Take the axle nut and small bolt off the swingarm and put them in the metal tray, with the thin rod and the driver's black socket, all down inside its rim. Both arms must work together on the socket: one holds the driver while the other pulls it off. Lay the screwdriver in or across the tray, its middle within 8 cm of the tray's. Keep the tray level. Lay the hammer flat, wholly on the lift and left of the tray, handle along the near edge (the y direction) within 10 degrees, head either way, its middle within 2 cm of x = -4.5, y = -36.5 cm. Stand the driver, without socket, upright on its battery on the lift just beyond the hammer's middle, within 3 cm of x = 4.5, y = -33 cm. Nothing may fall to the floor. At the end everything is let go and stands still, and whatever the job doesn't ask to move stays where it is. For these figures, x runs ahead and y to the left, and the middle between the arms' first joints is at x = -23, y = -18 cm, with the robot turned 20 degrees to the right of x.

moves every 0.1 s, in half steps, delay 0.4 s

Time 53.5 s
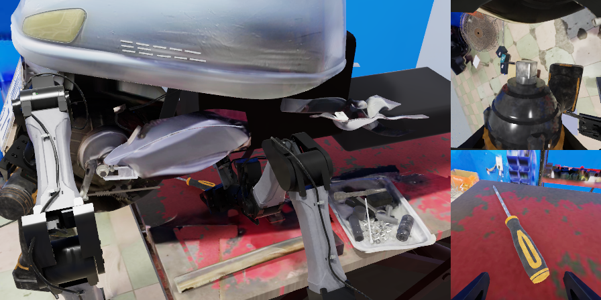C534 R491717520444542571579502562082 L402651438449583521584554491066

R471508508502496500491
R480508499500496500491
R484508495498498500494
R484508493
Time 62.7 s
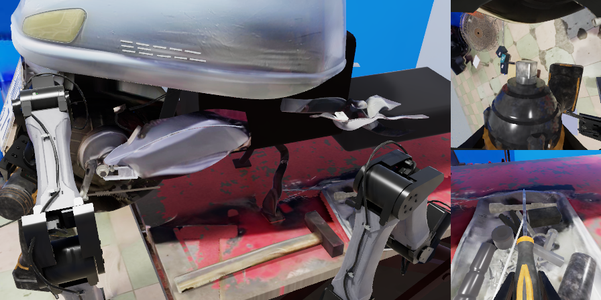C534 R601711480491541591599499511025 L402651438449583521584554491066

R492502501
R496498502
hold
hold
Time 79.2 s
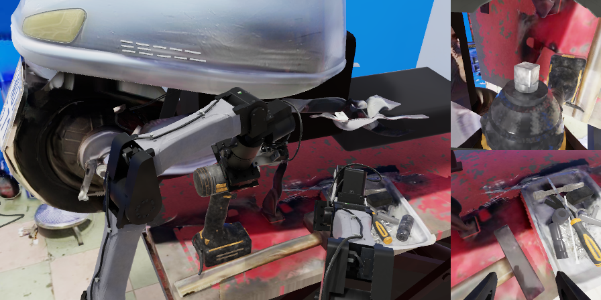C534 R566696468510565576599500487065 L502666467481586547533550420066

L510482523515496489490
L509484521513496489490
L509486517511496491490
L507488513509498491490
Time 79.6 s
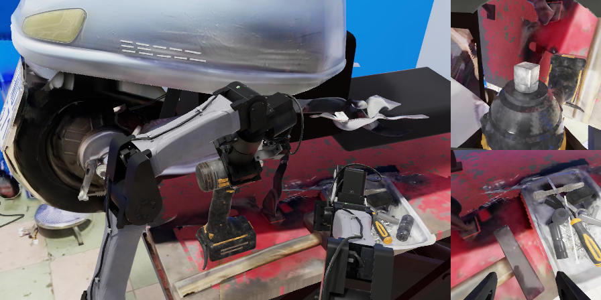C534 R566696468510565576599500487065 L504662467484585549534552421066

L505490508507498492490
L502490506504498496490
L498492502
L496492500
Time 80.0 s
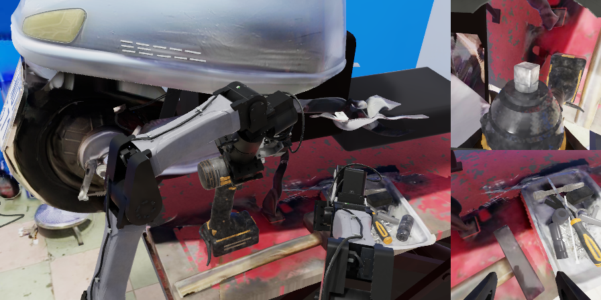C534 R566696468510565576599500487065 L505662469485584552535554423066

L496492500
L496494500
L496494500
L496494500
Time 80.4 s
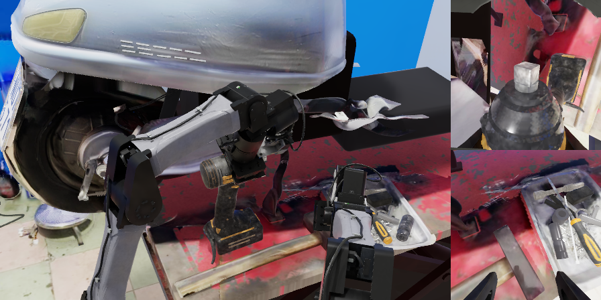C534 R566696468510565576599500487065 L506661469487584553537554424066

L496494500
L496494500
L496494500
L496494500
L494498500
L490502501
L488506501
L486510503
L488516505
L491520507
L497520510
L503520510
L503518510
L503518510
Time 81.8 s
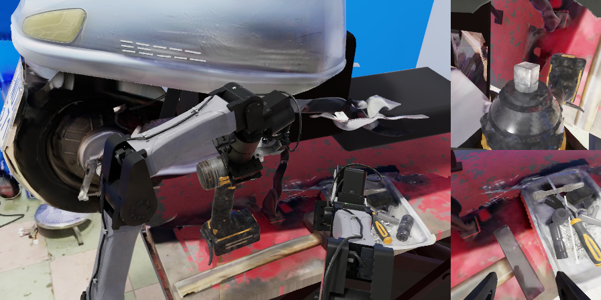C534 R566696468510565576599500487065 L504662468486584553537554425066

L501514508
L500510506
L500506506
L500506506
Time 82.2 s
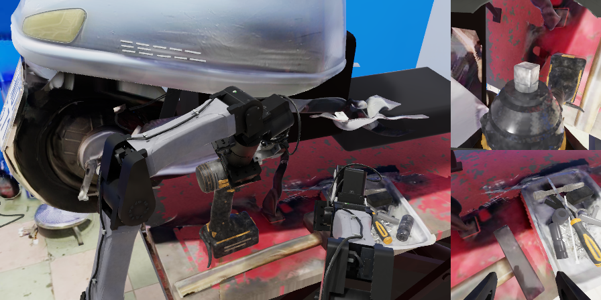C534 R566696468510565576599500487065 L504664469486584553537554425066

L498506506
L500506506
L500504506
L500502504
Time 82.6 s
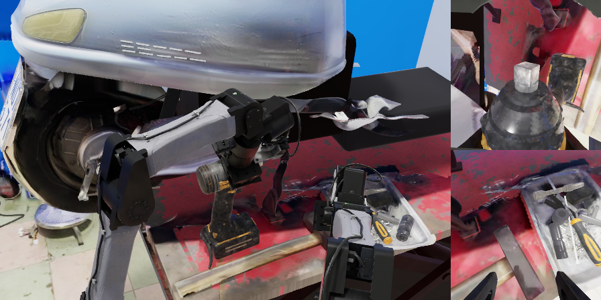C534 R566696468510565576599500487065 L504665469486584553538554425066

hold
hold
hold
hold
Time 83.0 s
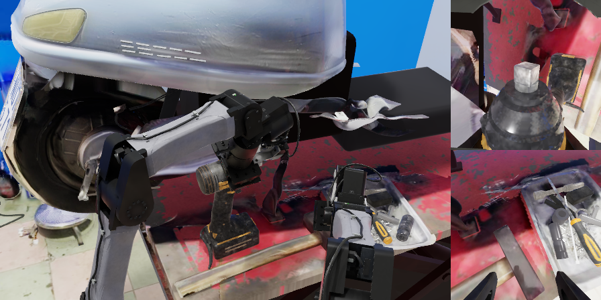C534 R566696468510565576599500487065 L504665469486583553538554425066

hold
L500502500
L500506502
L502508502
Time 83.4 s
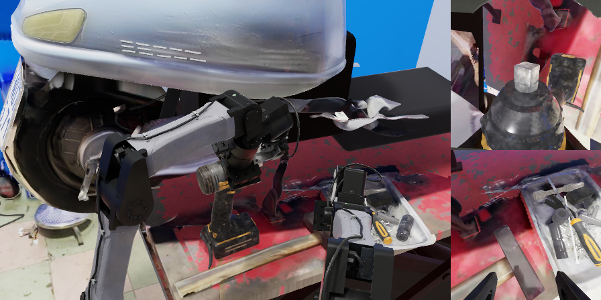C534 R566696468510565576599500487065 L504665470487583554537554425066

L506510504
L510508507
L512510507
L512510507
L512510507
L512510507500500500515
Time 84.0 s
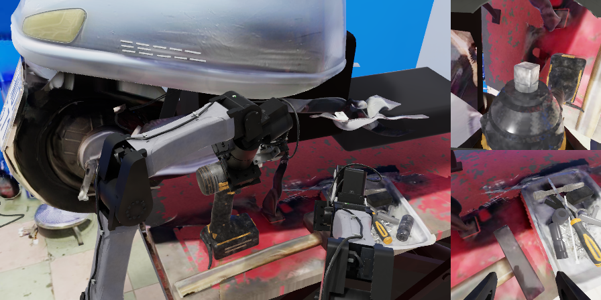C534 R566696468510565576599500487065 L504666470487583554537554425066

L512510507500500500515
L510510507500500500513
L515550491482502505500
L513596489469502516500
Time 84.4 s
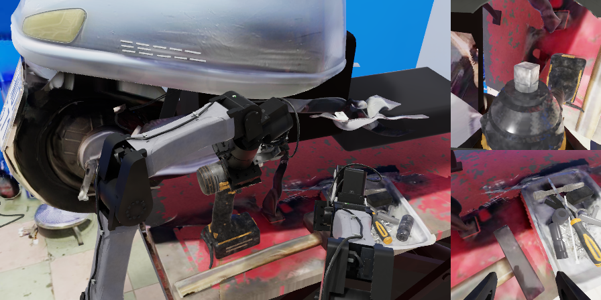C534 R566696468510565576599500487065 L504666470487583554537555425066

L521632481454506523500
L526640476450508523500
R486498497500500504465 L528626466453510519500
R470496492501500508465 L529608460457512513500
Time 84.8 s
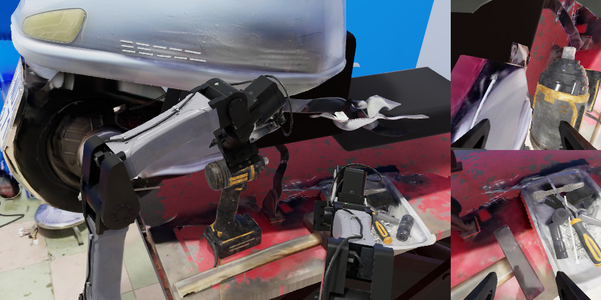C534 R566696468510565576599500487065 L503649474493571570545565439080

R439490484503500518481 L532586446461518509500
R414486472502502526500 L534564434466520504500
R389486456499504538500 L519546421470518498500
R378490444497508546500 L504524412474514492500
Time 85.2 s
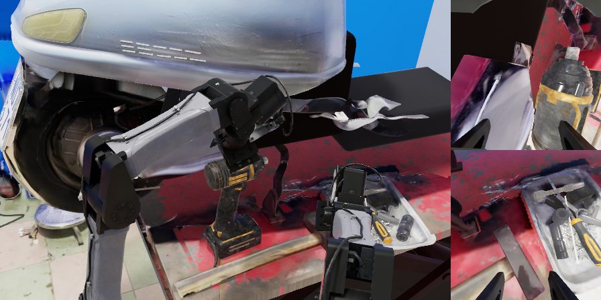C534 R565696468509565576599501488040 L502650474492570571545566440079

R374488437494510554500 L458512407481502487500
R380486436494514556500 L424510407483490485500
R386480440494520558500 L394522413485482489500
R389470448496522558500 L385528420487478489500
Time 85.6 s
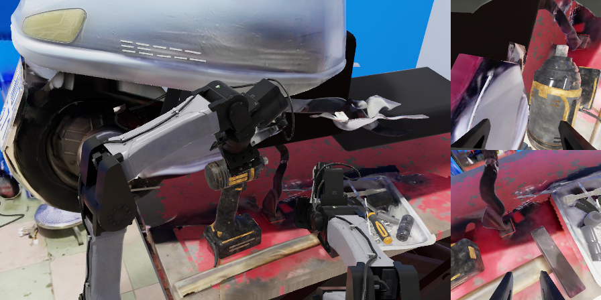C534 R547691466493560580599514498031 L503649470494570571543566438079

R390456461500526560500 L381538428486476493500
R389440477504532562500 L376540434484474493500
R378424492508534567500 L376538442486472493500
R370410501511536571500 L373538447486470493500
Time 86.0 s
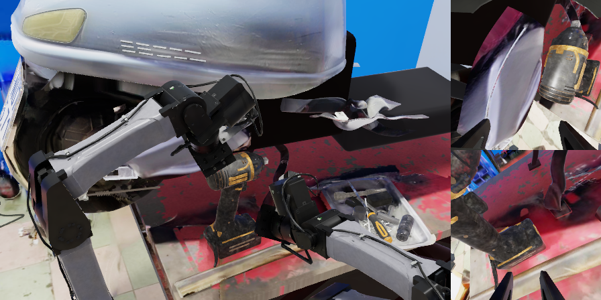C534 R520688454470557576591540506031 L487640458498565576555564446079

R365402507515536575500 L375532453484466493500
R361396509515534577500 L378526460484464493500
R361394511515534579500 L386518466484458493500
R359392513515534581500 L394512471485458491500
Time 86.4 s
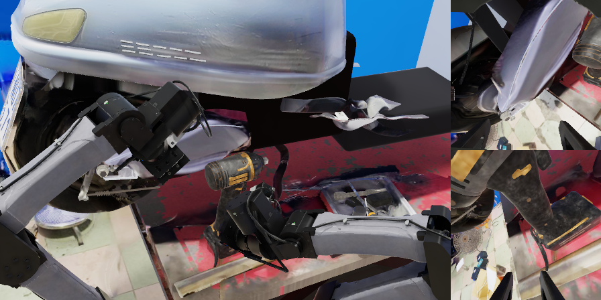C534 R499686446459552575580560502031 L463635449492559581570561463079

R357398514515532579500 L402500469485456489500
R359402517513532579500 L414488472489460483500
R368408523513530577500 L443486476493472482500
R378412528511530577500 L465490484497484480500
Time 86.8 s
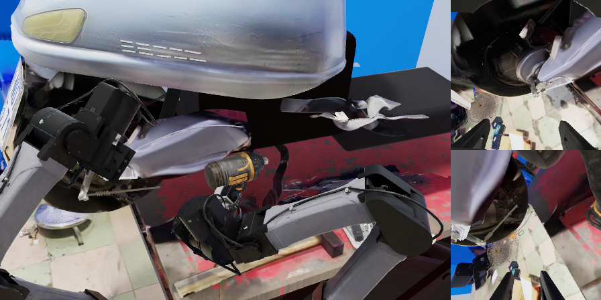C534 R474677445454536581559580498031 L435629442472551581583556494079

R410430534510526565500 L498498506499502480500
R434444534506522553500 L513504521499512480500
R466462534506518536500 L529512542497524482500
R481474537503518522500 L536518555495530482500
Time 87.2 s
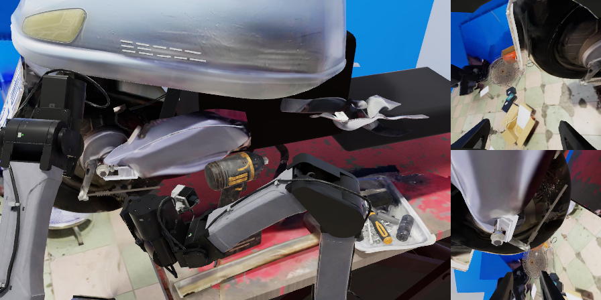C534 R449667447454516587529596498031 L412622429441548565578553532079

R491488538501516512500 L538520559493532482500
R495496542500516506500 L536522557493530482500
R498502532500512502500 L534520556493528483500
R499506520500508500500 L534522556493528483500
